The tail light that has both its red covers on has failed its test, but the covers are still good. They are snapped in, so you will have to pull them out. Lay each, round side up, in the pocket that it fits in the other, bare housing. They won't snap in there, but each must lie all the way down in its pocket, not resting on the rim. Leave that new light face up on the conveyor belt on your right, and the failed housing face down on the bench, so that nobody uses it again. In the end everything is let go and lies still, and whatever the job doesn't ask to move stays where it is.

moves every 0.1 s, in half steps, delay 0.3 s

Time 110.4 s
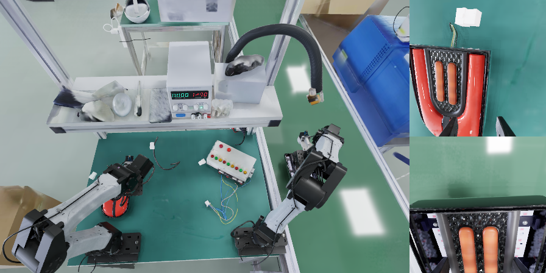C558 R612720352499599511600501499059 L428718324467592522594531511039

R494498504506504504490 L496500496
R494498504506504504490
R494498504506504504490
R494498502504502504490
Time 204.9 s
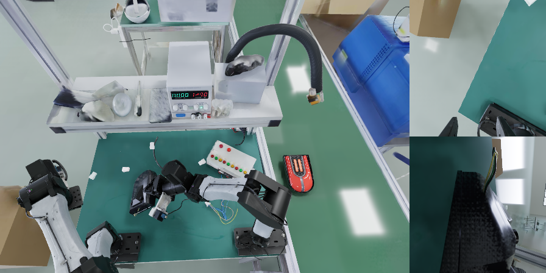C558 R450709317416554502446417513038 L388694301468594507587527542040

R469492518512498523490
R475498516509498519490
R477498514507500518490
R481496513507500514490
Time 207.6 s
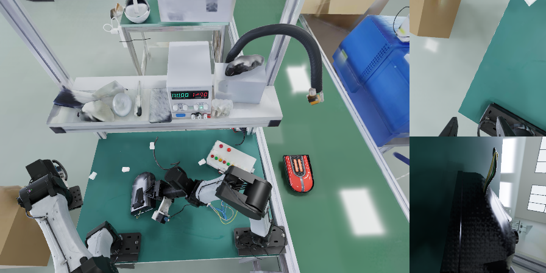C558 R448718318412547503453412503038 L388694301468594507587527542040

R500506502
R500506502
R500504502
R500504502
R500504502
R500504502
R500504502
R500510502498502496540
R502518500498502496540
R502522500500502498540
R500510500502500502519
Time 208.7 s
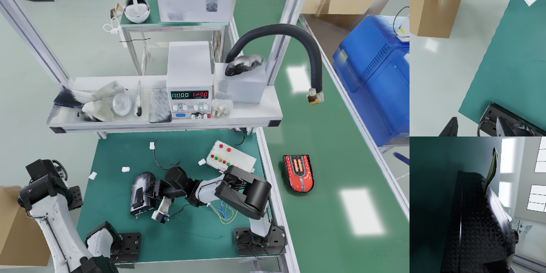C558 R447719319412546503454411503040 L388694301468594507587527542040

R496496500505500508515
R494492500505498510506
R504498498505498508500
R514500497504498506500
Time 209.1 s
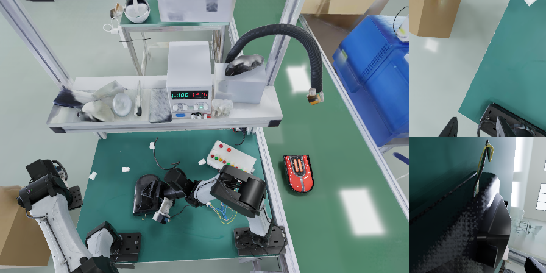C558 R448725319414551503449414506090 L388694301468594507587527542040

R536500496
R556500492
R574492491
R583486486
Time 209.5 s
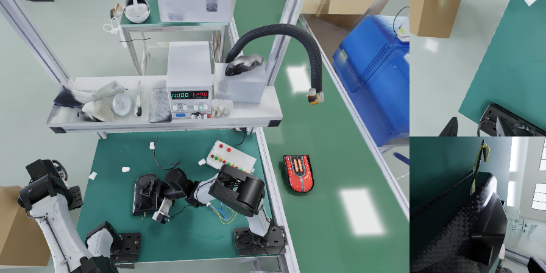C558 R448724319412548504452412505093 L388694301468594507587527542040

R571454485
R555420484502494500500
R529390484504492504500
R517382483504490504500
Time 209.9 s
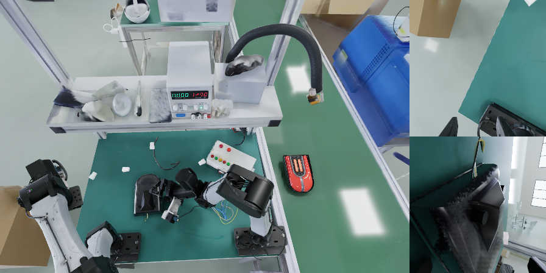C558 R458724320413549506452413507093 L388694301468594507587527542040

R509432483502490500500
R507476485502492498500
R509506483500494496500
R507506485502494498500
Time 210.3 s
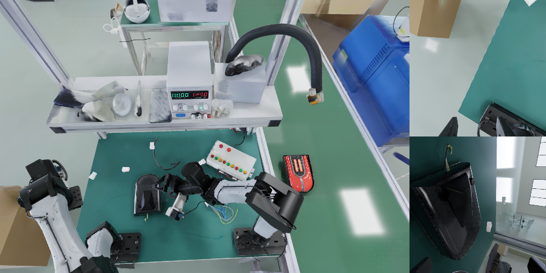C558 R462708320412546506454411506093 L388694301468594507587527542040

R505500488504494500500
R505498488504494502500
R503496488504494502500
R503496488504494504500
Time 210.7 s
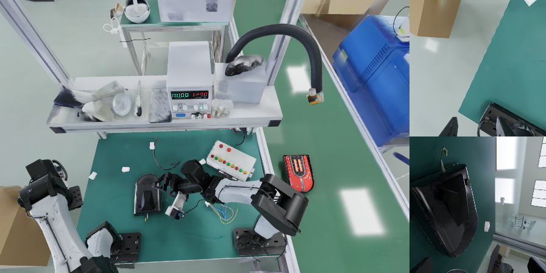C558 R463707320413548505452413507093 L388694301468594507587527542040

R503496488504494504500
R503496490504494504500
R503496488504494504500
R503496488504494504500
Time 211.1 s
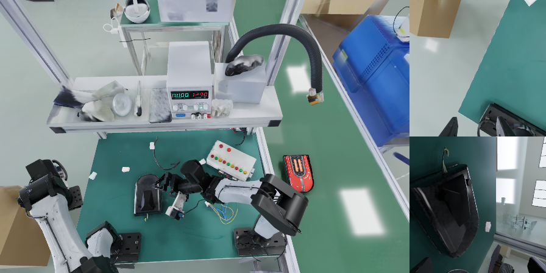C558 R463708319413549505452413507093 L388694301468594507587527542040

R503494488506494504500
R503494488506494504500
R503494488504494504500
R503494490504494504500
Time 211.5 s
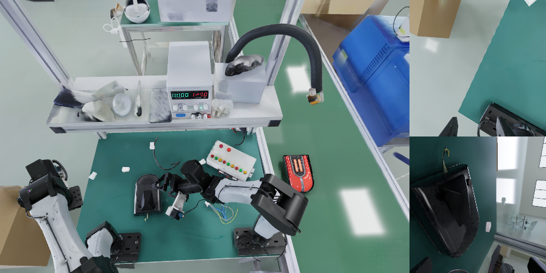C558 R463708319413549505452413507093 L388694301468594507587527542040

R503494490506494504500
R503494488506494504500
R503494488506494504500
R503494490504494504500
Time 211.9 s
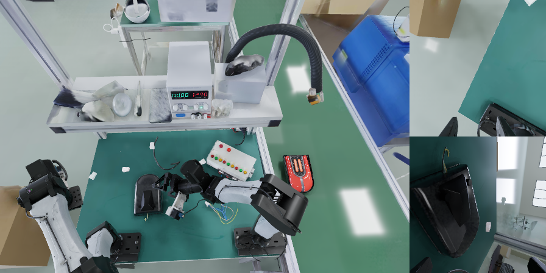C558 R463708319413549505452413507093 L388694301468594507587527542040

R503494490504494504500
R503494488506494504500
R503494488506494504500
R503494488504494504500
R503494490504494504500
R503494490504494504500
done
